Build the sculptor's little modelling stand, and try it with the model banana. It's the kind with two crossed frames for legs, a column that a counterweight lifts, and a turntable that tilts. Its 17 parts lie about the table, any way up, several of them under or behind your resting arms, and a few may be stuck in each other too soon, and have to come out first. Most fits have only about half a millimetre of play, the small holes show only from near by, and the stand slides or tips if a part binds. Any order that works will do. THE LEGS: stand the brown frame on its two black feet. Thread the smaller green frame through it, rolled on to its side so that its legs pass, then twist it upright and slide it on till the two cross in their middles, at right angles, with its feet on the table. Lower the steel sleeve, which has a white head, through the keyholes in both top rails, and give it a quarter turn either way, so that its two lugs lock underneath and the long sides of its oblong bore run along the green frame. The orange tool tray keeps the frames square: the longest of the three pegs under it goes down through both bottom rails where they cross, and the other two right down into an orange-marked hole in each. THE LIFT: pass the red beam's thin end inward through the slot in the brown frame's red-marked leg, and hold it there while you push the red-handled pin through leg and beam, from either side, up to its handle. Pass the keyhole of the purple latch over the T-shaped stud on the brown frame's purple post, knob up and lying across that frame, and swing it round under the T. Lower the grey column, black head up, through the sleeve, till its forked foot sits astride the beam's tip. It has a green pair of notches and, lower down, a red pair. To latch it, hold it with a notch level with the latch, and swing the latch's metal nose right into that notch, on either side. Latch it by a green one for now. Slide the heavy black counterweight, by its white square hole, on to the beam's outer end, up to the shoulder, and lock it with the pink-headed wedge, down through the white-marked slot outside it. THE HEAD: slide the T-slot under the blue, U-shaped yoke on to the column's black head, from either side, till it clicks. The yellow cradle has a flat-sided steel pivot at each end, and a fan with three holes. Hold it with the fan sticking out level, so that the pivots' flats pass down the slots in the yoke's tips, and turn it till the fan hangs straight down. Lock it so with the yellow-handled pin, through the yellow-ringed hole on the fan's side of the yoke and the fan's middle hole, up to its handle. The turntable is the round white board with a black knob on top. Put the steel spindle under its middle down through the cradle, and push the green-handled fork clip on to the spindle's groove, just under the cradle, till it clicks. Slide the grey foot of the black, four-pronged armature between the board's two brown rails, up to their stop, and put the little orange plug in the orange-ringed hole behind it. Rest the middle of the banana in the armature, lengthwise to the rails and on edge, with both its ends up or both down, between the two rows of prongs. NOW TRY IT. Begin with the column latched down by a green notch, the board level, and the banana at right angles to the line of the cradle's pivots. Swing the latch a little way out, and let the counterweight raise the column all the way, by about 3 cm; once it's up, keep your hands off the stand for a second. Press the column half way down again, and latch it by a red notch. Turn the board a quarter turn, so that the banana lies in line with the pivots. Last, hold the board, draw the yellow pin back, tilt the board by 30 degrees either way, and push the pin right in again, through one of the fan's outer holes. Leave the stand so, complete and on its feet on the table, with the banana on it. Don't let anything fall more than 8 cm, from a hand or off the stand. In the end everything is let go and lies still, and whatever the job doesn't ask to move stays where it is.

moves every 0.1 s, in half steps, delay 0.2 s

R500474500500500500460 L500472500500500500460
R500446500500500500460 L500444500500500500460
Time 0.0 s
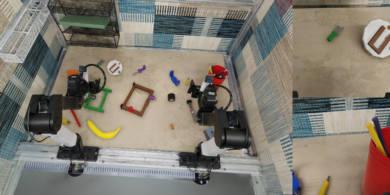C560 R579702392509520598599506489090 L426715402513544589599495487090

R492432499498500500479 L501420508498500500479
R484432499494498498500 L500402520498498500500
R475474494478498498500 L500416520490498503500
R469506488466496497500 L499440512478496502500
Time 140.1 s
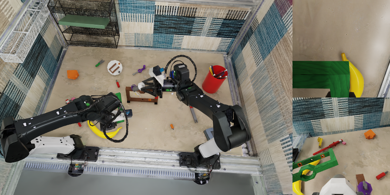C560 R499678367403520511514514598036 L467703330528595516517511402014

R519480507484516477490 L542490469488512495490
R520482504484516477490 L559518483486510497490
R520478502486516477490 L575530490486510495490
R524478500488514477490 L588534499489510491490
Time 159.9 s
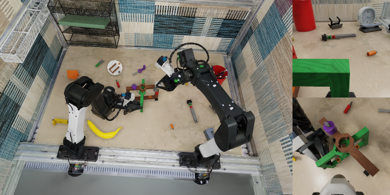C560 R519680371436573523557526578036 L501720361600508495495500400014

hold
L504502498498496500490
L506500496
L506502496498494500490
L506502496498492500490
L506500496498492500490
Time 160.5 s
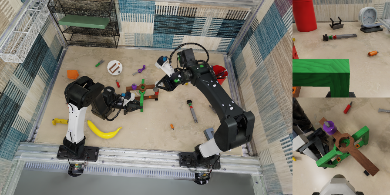C560 R519680371436573523557526578036 L501720362600508496496500400014

L506500496498492500490
L506502496498492500490
L506500496498492500490
L506500496498490500490
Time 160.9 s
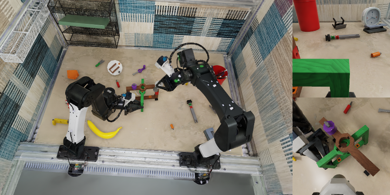C560 R519680371436573523557526578036 L501720362600508499499500400014

L506500496498490500490
L506500496498492500490
L504500496498492500490
L504500496498492500490
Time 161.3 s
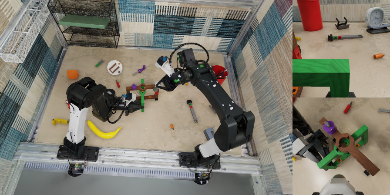C560 R519680371436573523557526578036 L502720362600508503503500400014

L504500496498492500490
L504500496498492500490
L504500496498492500490
L504500496498490500490
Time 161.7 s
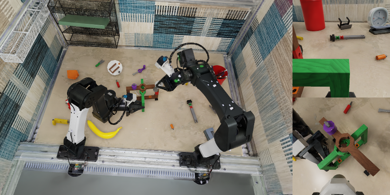C560 R519680371436573523557526578036 L503720362600508506506500400014

L504500496498490500490
L504500500498492500490
L504500502498492500490
L503500508498494498490
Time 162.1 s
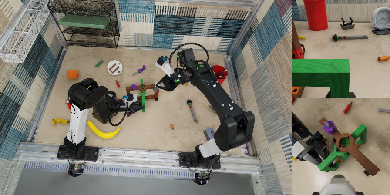C560 R519680371436573523557526578036 L503720362599508510510500400014

L501500512
L501500516
L503500516
L501500516
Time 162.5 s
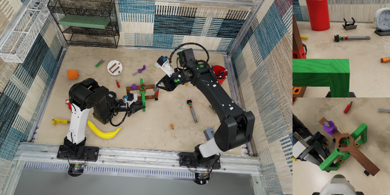C560 R519680371436573523557526578036 L504720363599507511511500401014

L499500510
L498500506
hold
hold
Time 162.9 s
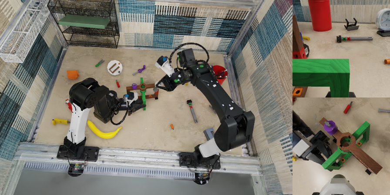C560 R519680371436573523557526578036 L504720364599507512512500401014

hold
L502500502498498502490
L504500500498496502490
L504500500498494502490
L506500498498494502490
L504500502498492502490
L502500504498492504490
L501500508498494504490
L499500510498494504490
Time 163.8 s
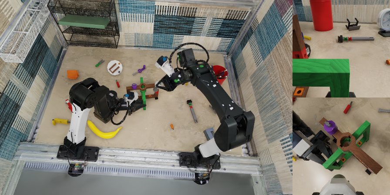C560 R519680371436573523557526578036 L505720365599507513513500401014

L499500510
L500500506
L500500504
hold
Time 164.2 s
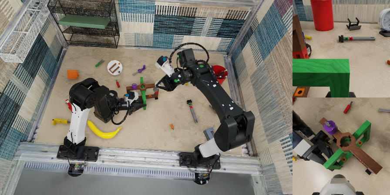C560 R519680371436573523557526578036 L505720365599508514514500401014

hold
hold
hold
hold
hold
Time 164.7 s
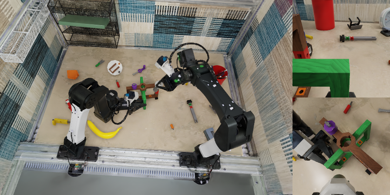C560 R519680371436573523557526578036 L505720366599508515515500401014

L500500498500502498521
L500498496502502498521
L500498496502504498518
L500498494
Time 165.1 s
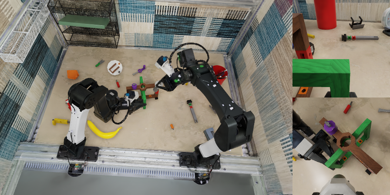C560 R519680371436573523557526578036 L505720367598509517517500401024

L500498494
L500498494
L500498494
L500500496
hold
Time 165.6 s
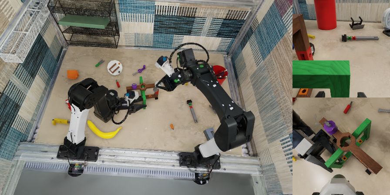C560 R519680371436573523557526578036 L505720366598509516516500401033

L500504498
L498506500
L498506500
L498506500
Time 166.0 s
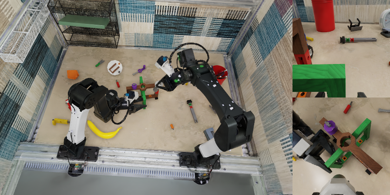C560 R519680371436573523557526578036 L505719366599507515515501401033

L498504502
L498504502
hold
hold
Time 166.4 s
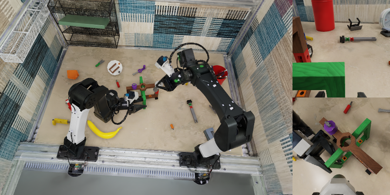C560 R519680371436573523557526578036 L505720366599508515515501401033

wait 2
L488498499
L474496496
L478494496
L477486494
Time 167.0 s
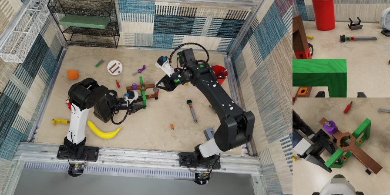C560 R519680371436573523557526578036 L504721366598509515515500401033

L484480495508504495500
L479478494508504495500
L482474497510504495500
L486474495510504495500
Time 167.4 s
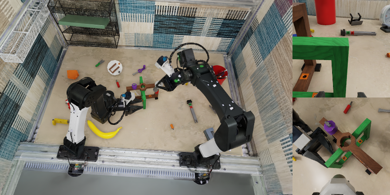C560 R519680371436573523557526578036 L499723365598510516516497401033

L486472495510504495500
L486470495512502495500
L488470497512502495500
L496470498512502495500
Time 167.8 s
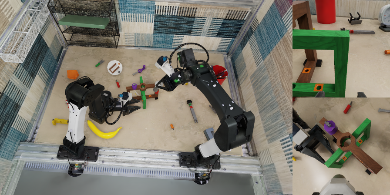C560 R519680371436573523557526578036 L496723365598510515516496401033

L500472500512502497500
L502472500512502497500
L502474500510502497500
L502480500508502497500
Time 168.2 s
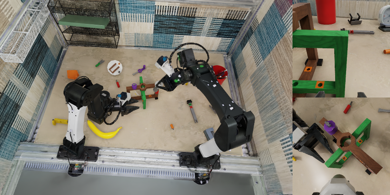C560 R519680371436573523557526578036 L495722365598510515516497401033

L502486500506502498500
L502494498
L502496500
L500496500
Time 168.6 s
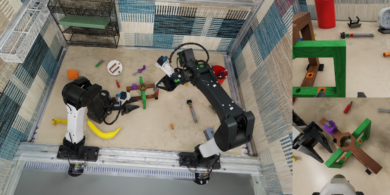C560 R519680371436573523557526578036 L495719365599508515515500401033

hold
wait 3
R486502505504486494490 L498490500498492502500
R473506508507472489490 L494482500496484504500
R463508515511460487490 L490474503494472506500
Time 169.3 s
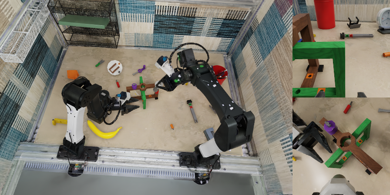C560 R519680371436573523557526578036 L495719364599508515515501401033

R457504515515452485490 L489474509491464509500
R461502511515450485490 L487480509487460511500
R463500509515450485490 L481484516483456513500
R466502505513452485490 L477492518481454514500
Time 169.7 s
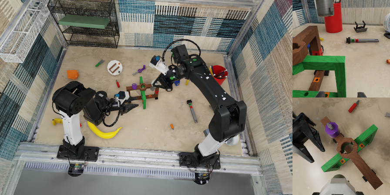C560 R514682375437576515545520587036 L493712363596508525525504403033

R470506500513454485490 L477498518479454514500
R474508498511456485490 L477506518477456514500
R476508496509458485490 L475510516477456516500
R476506498507460485490 L471508516477454516500
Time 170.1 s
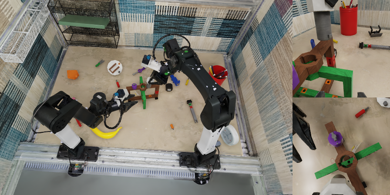C560 R508683378439579507526511596036 L491704364590510542542504409033

R478508496507462485490 L469508515475452516500
R483508491505466486490 L469510515475452516500
R489508487503472488490 L471514516477454518500
R493506487501478488490 L474512520481460516500
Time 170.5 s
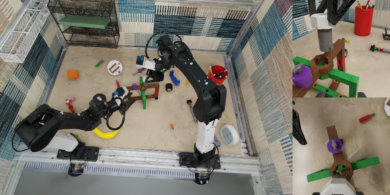C560 R504684381443582501509504600036 L489698363581515556556501417033

R495504486499482490490 L478510522485466513500
R493504489499482490490 L481512520489476509500
R489506489499480490490 L489510515491484507500
R491508489497482490490 L495506512494488502500
